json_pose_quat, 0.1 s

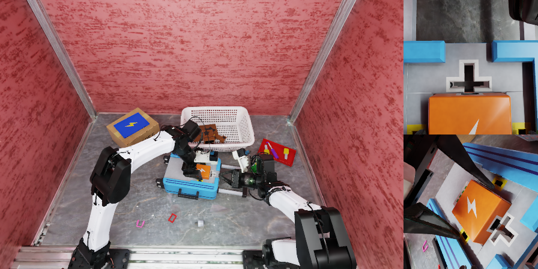R 280 -135 133, 36 85 -39, 45 -52 -72, 0. L 320 -51 103, -11 -50 -86, -99 16 3, 68. Camera -135 -45 882, 64 -1 -77, 1 -100 1
{"right": {"position": [0.280, -0.135, 0.133], "rotation": [0.476, -0.825, -0.112, -0.283], "gripper": 0.000}, "left": {"position": [0.320, -0.051, 0.103], "rotation": [0.211, 0.627, -0.733, 0.157], "gripper": 0.068}}

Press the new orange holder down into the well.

{"right": {"rotation": [0.476, -0.825, -0.112, -0.284]}, "left": {"position": [0.324, -0.047, 0.117], "rotation": [0.198, 0.631, -0.733, 0.156], "gripper": 0.064}}
